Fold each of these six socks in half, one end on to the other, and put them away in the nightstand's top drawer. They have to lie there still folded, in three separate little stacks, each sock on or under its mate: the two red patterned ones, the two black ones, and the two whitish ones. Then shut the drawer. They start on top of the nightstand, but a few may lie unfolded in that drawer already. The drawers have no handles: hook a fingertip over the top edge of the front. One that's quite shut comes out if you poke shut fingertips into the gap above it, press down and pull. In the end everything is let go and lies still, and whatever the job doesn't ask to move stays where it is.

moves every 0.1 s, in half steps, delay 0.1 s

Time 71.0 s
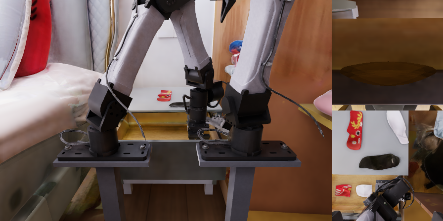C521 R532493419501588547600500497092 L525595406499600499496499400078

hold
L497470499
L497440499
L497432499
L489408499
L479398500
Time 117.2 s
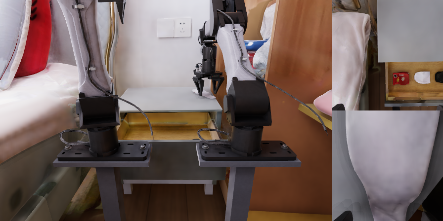C521 R546566467499600497594501535071 L456492421503588547600500494092

R502508508
R502506506
R502506506
R501506504
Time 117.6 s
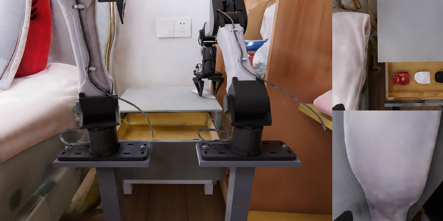C521 R546567467499600498594501535071 L456492421503588547600500494092

R503504503
R501500504
R501496504
R501496504
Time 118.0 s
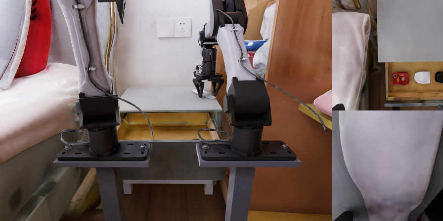C521 R546568467499600498594501534071 L456492421503588547600500494092

R501496502502500499495
R501496502502500499495
R501496502502500499493
R498496501502500499493
R497496499500500500493
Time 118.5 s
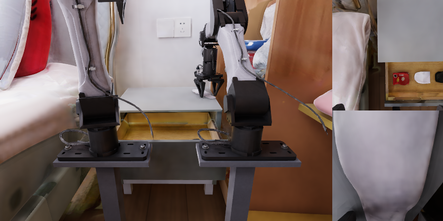C521 R547568467500600499594501534063 L456492421503588547600500494092

R494496500500498500493
R494496500500498500493
R496496499500498500493
R497496499500500500493
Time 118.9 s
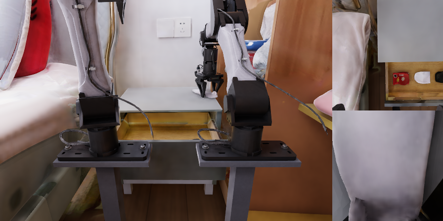C521 R547568467500600499594500534056 L456492421503588547600500494092

R497496499500500500495
R499496498500500500506
hold
R500496500
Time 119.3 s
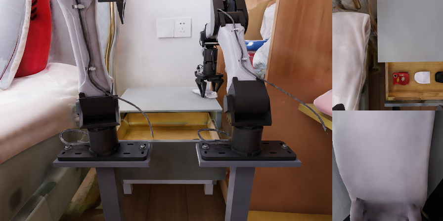C521 R547568467500600499594500534055 L456492421503588547600500494092

hold
R500496500
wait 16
R500482500
R498466501
R499426503
R499394503
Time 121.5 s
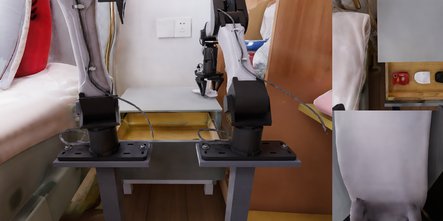C521 R547565467500600498594501534055 L456492421503588547600500494092

R495374489506484500500
R490372469508468500500
R481408433497458499500
R473438420493454498500
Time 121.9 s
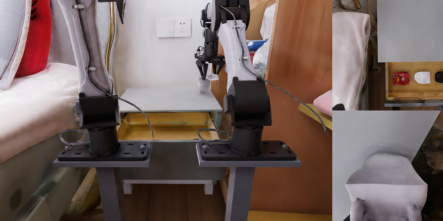C521 R547546467500600505592498539055 L456492421503588547600500494092

R469472415487454498500
R468500416487454498500
R470512417491456499500
R472512423497458499500
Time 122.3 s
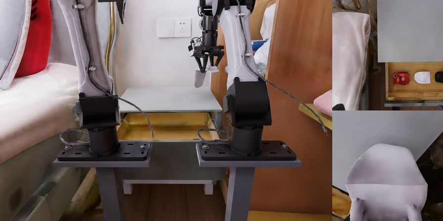C521 R542539453500600498583501556055 L456492421503588547600500494092

R472504437506458500500
R470502444511456501500
R471506446511458501500
R470510444511458501500
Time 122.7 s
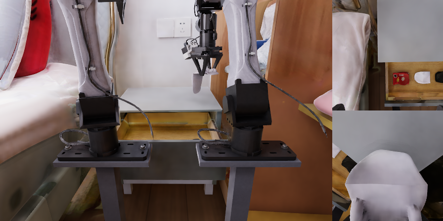C521 R538538438500600495571504570055 L456492421503588547600500494092

R470512442509458501500
R470512442508458500500
R470520442508458500500
R471528440506456500500
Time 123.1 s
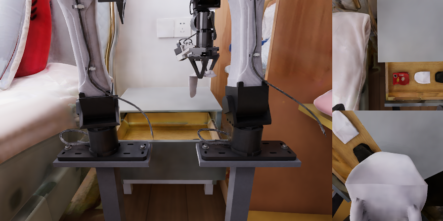C521 R533538425500600496556503583055 L456492421503588547600500494092

R474534443506458500500
R479550452506458500500
R479566460507458502500
R484574467507460502500
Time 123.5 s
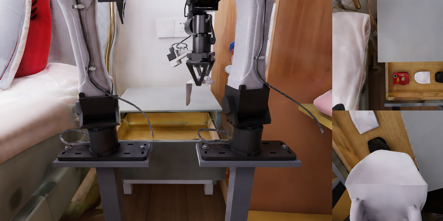C521 R529542413500600496540503592055 L456492421503588547600500494092

R486584481509460501500
R486586496511460503500
R489586505511460503500
R492564515511468503500
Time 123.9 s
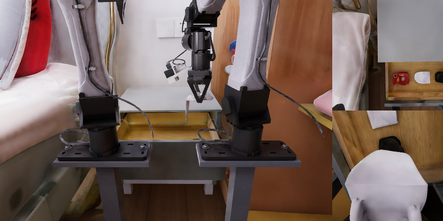C521 R528553405501600495523505597055 L456492421503588547600500494092

R493558517511474503500
R492556515509480501500
R495560506504482501500
R497556505502484499500
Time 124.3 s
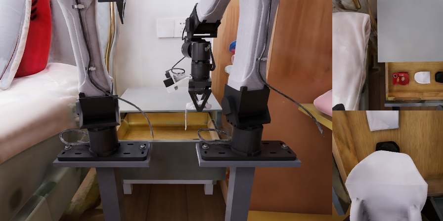C521 R527560406500600499513501599055 L456492421503588547600500494092

R497552505502486499500
R497548503499488498500
R498546501499488498500
R499544498499488498500
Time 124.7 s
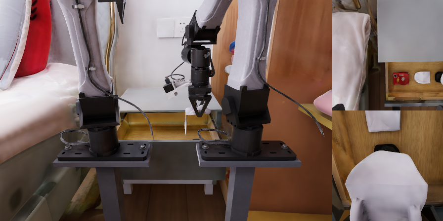C521 R527564406499600500510500600055 L456492421503588547600500494092

R501544496499488498500
R501542496499490498500
R499536498497492499500
R499532498497492499500
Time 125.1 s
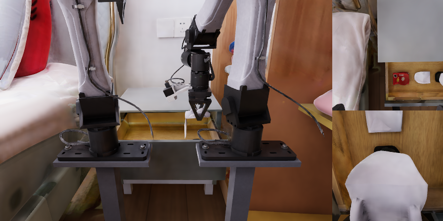C521 R527567406499600500507500600055 L456492421503588547600500494092

R499528498497492499500
R501526496497494499500
R501526496497494499500
R501526496497494499500
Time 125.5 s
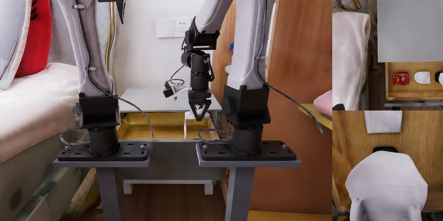C521 R527568407499600501507499600055 L456492421503588547600500494092

R501520496497494499500
R499512498
R500504500
hold
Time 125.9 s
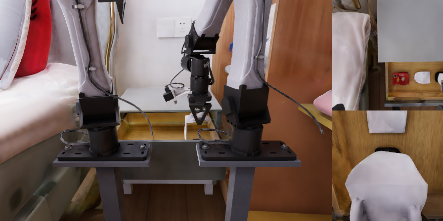C521 R527570406499600500504500600055 L456492421503588547600500494092

hold
hold
hold
R479520498
R456540501
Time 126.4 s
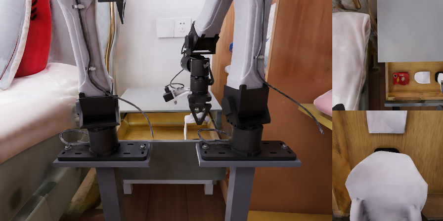C521 R526571406499600500503500600055 L456492421503588547600500494092

R454542502
R445540506502508499500
R435532514506512500500
R436528516506512500500
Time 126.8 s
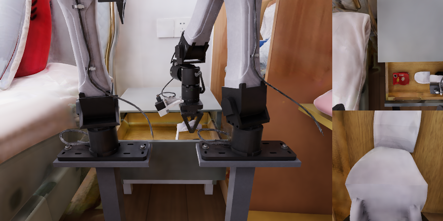C521 R519578404501600497498503600055 L456492421503588547600500494092

R434526523507514502500
R439522532509516503500
R441518533510514505500
R448518529509512503500
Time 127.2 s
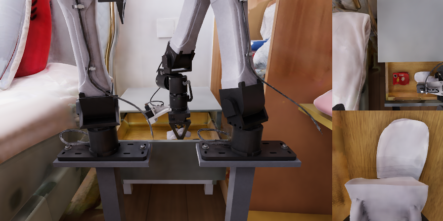C521 R510584403502600496498504600055 L456492421503588547600500494092

R458514526508512504500
R462514526508512504500
R468510525508512504500
R474504523508510504500
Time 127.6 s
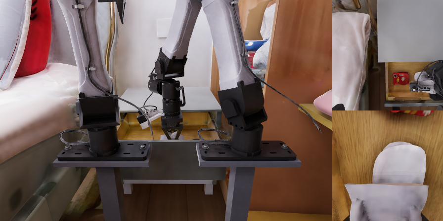C521 R505588404502600497500503600055 L456492421503588547600500494092

R477504522507510502500
R480506523505508503500
R479510521505508503500
R481512520505508503500
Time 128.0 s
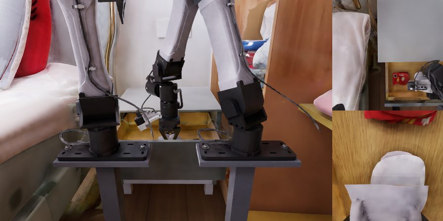C521 R503590404501600497500503600055 L456492421503588547600500494092

R481508520505508503500
R483502520505508503500
R486498521505508503500
R487496519505508503500
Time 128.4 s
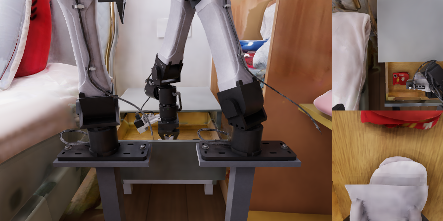C521 R502592404502600497501503600055 L456492421503588547600500494092

R487496519505506503500
R487496519505506503500
R490496516505506503500
R495498510
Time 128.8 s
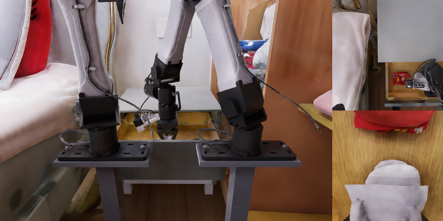C521 R501591406500600498502502600055 L456492421503588547600500494092

hold
hold
hold
R500500500500500500523
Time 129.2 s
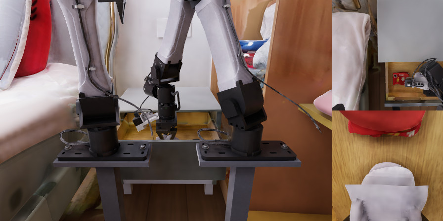C521 R501591406500600499504501600055 L456492421503588547600500494092

R500500500500498500523
R500500500500498500513
hold
hold
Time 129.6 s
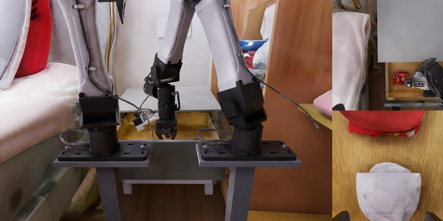C521 R501591406500600499504501600077 L456492421503588547600500494092

hold
R500482500
R500464500500500500500
R500444500503516501500
R503426497503532503500
R505414494506546505500
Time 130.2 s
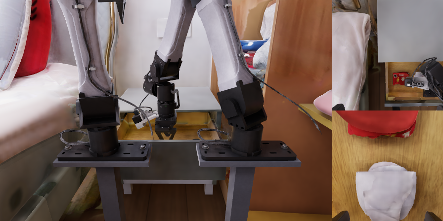C521 R500588407499600500507500600077 L456492421503588547600500494092

R507414489506554505500
R511418480503558503500
R514422472501560504500
R518426465501562502500
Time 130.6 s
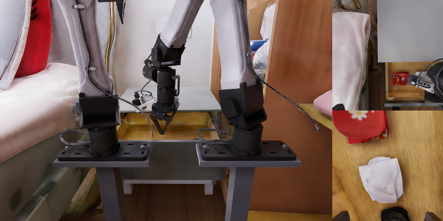C521 R499576408495600506530496595077 L456492421503588547600500494092

R522430457501562502500
R527440446501562502495
R535448437501562502495
R543462428500564500493
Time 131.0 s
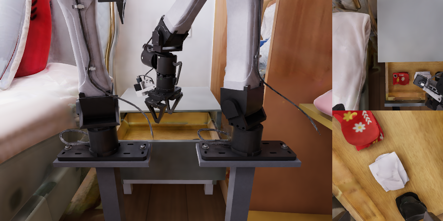C521 R498565404491599511555496584074 L456492421503588547600500494092

R544470426500564500493
R544480426500566500493
R544486428502566499493
R545488429502568499493
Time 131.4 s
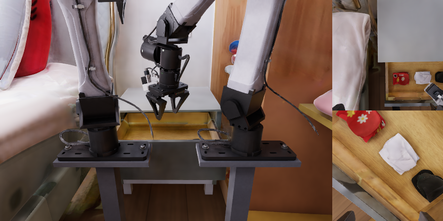C521 R501560393491599514575498566065 L456492421503588547600500494092

R545490429504568501493
R546494431504568501493
R548500433506568500493
R546514438506570500493
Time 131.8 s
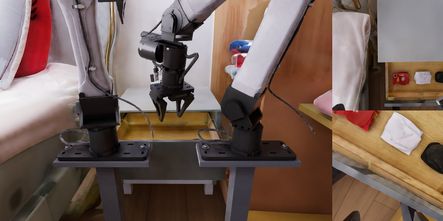C521 R504558382492598517590500544054 L456492421503588547600500494092

R545528444506572500493
R540536460508572500493
R534536475508574500493
R525546494511556501493
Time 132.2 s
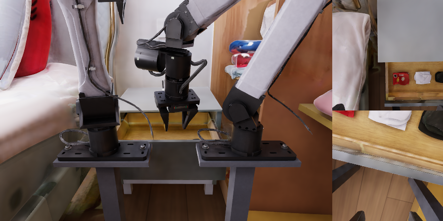C521 R507562372496598519599500517044 L456492421503588547600500494092

R520556504511540501493
R518558509509524501493
R508540512509514503493
R500530515510508505493
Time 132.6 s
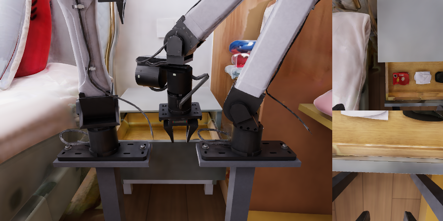C521 R510570370501598519600499500034 L456492421503588547600500494092

R501528516509506503493
R507530515508506500493
R510526513508504500493
R510522513508504500493
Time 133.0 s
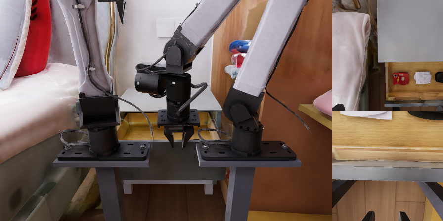C521 R508574371500598520600500499024 L456492421503588547600500494092

R510522513508504500493
R512522513508504498493
R514522512508504498493
R516514512508504498494
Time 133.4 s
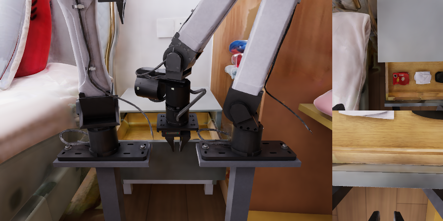C521 R507577371499598521600501499014 L456492421503588547600500494092

R516510512506504498495
R518506511506504498495
R520506511505504496495
R521506508505502496500
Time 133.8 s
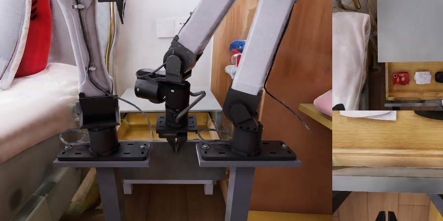C521 R507578372498598521600502498002 L456492421503588547600500494092

R521504508505502494500
R519502507505500496500
R508498506
R504498505
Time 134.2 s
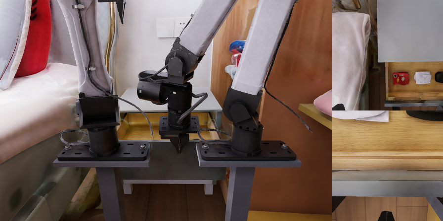C521 R509579372500598522600500496000 L456492421503588547600500494092

R499496504
R499498503
hold
hold
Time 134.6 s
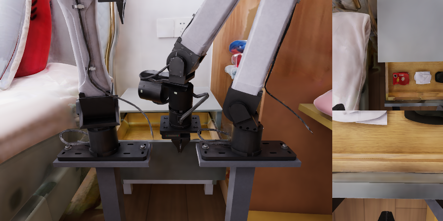C521 R510579373500597524600500497000 L456492421503588547600500494092

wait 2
R498502521
R500504542
R499504565510500499500
R493504573518496498500
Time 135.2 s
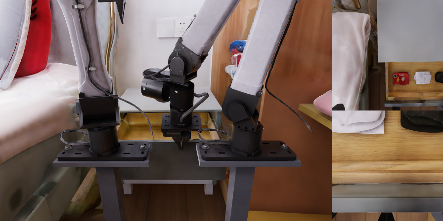C521 R511579377501597524600501495000 L456492421503588547600500494092

R493502584529494497500
R489496600537496499500
R487492613544496501500
R486490617546498500500
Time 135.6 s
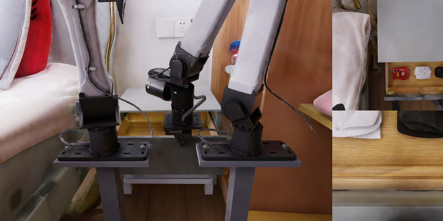C521 R512581385502595530600499496000 L456492421503588547600500494092

R487488621549498502500
R486486624551498501500
R485484626553498502500
R482480629554500504500
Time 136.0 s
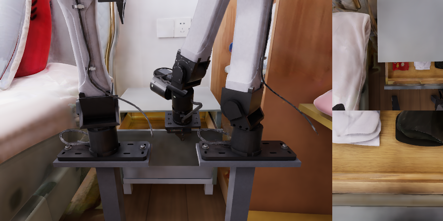C521 R513582397503590543600498497000 L456492421503588547600500494092

R480474632556500506500
R478470632554500506500
R478466610549500508500
R475464602542500508500
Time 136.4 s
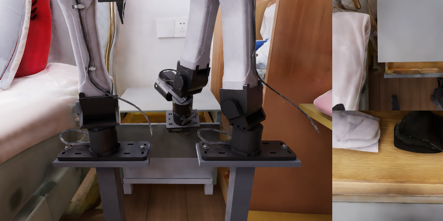C521 R514584409504583556600496498000 L456492421503588547600500494092

R473464596538500509500
R474466590535502510500
R474464590531502511500
R472464584526502511500
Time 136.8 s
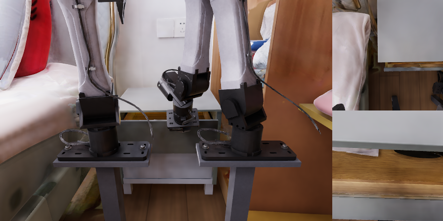C521 R515584416504578562600495499000 L456492421503588547600500494092

R473464582524502511500
R471466576523502512500
R470466572523502512500
R469468570521502512500
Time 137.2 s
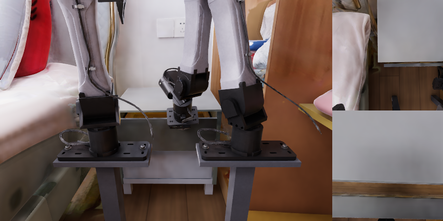C521 R515584421505577564600494499000 L456492421503588547600500494092

R469468570521502514500
R469468568521500514500
R469468562521500514500
R467470556521500514500
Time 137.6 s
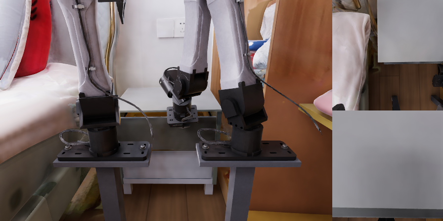C521 R515584423506576565600494498000 L456492421503588547600500494092

R469470554519500515500
R468470552519500513500
R468470552519500513500
R468470552519500513500
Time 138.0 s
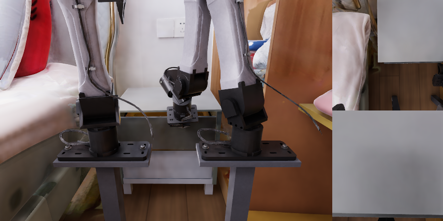C521 R515584424506576565600494498000 L456492421503588547600500494092

R469470547519500513500
R474472537516500512500
R481478527514500510500
R485484519511500509500
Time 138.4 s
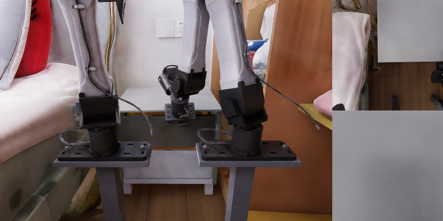C521 R513582428504574567600496498000 L456492421503588547600500494092

R485484519511500509500
R485470492511500507500
R483458465511500507500
R485450450511500507500
R494432428506502506500
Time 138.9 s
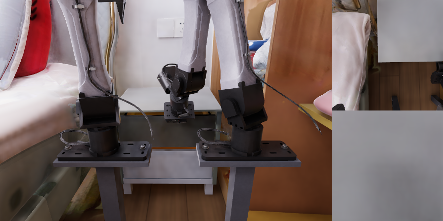C521 R511578428502571571600499499000 L456492421503588547600500494092

R514436410496504499500
R526428408490506495540
R536434407484508488540
R546486419475508481540
